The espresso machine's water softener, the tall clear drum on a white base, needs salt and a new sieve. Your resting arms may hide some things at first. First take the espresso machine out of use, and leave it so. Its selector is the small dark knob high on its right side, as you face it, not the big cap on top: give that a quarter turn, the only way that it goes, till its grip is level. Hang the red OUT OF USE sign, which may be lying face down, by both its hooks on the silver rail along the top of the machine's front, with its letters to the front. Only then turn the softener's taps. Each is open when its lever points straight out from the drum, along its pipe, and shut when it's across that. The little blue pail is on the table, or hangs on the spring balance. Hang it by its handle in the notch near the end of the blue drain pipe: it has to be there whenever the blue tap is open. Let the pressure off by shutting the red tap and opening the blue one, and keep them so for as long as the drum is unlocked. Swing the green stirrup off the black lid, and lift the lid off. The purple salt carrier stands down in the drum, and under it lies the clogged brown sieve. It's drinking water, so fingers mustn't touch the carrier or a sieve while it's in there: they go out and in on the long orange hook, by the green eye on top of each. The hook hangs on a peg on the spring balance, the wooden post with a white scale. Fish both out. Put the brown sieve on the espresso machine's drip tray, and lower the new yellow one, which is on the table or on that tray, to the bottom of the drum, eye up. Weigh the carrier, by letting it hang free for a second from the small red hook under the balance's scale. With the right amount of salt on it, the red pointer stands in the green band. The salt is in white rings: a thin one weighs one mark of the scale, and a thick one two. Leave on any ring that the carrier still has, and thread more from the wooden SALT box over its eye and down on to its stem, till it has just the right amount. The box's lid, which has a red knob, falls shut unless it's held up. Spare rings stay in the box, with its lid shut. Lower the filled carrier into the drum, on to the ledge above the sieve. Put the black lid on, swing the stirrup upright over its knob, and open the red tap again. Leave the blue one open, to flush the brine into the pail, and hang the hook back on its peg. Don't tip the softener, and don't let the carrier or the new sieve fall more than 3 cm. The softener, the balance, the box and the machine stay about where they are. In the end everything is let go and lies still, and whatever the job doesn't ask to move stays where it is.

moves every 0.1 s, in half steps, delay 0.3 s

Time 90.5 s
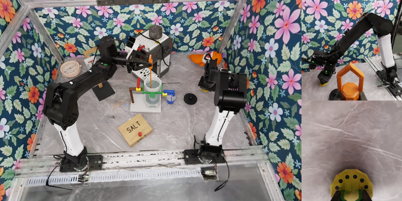C558 R580715411519591537590499456023 L495631383598499479479501402017

L479426473510502495490
L483402475512494495490
L487384477512484495490
L489374481508472496490
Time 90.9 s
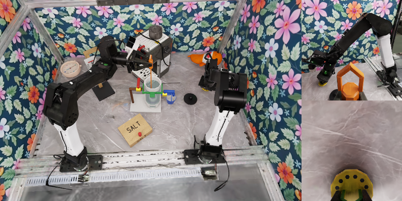C558 R581714412519590538590499456023 L495630383598499479479502402017

L489372485506460496490
R500486504502500500490 L488376491504454496490
R501472510504500498490 L486382497502448498490
R502448504504496498490 L486388503498446498490
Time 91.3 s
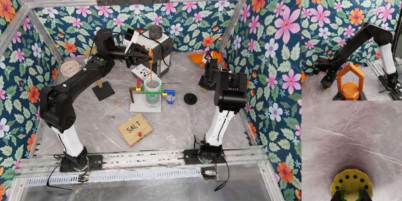C558 R580714413519590538590500456023 L495618381599499485485503401017

R500426496504494498490 L484390505496444498490
R498432464500478500490 L484398509494444500490
R495438440498464500490 L485404515492444500490
R494456428496454498490 L473400513494444500490
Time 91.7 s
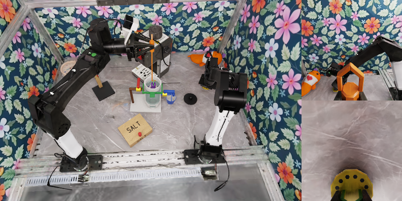C558 R580712414518590539590500457023 L497604381600499507507502400017

R486480421494446498490 L463400514496442500490
R481494433494448500490 L437420517496448500490
R481496445496452500490 L419446520496456500490
R482490455498456500490 L405466519496462500490
